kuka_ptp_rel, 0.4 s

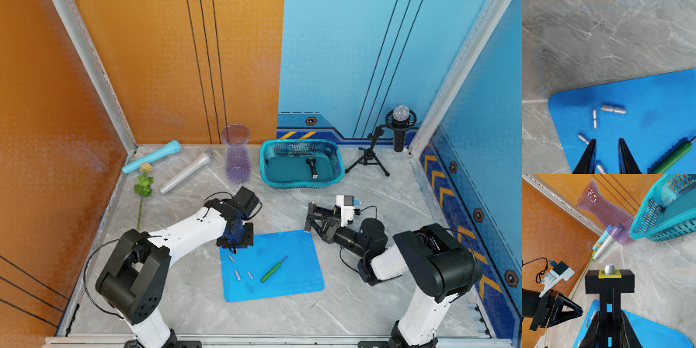R joints 16 104 23 74 -36 46, 345 -104 110, 61 79 -10, 46 -46 -76, 16. L joints -34 97 65 -45 -3 -34, 292 115 62, 22 -9 -97, -2 -100 9, 21. Camera -132 55 900, 64 0 -77, 0 -100 1

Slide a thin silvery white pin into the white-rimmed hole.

R: PTP_REL {A1 0.19, A2 0.05, A3 -0.19, A4 0.37, A5 0.51, A6 12.82}
R: GRIP(0.0)
L: PTP_REL {A1 0.02, A2 2.37, A3 0.41, A4 -0.26, A5 -0.18, A6 0.21}
L: GRIP(21.6)
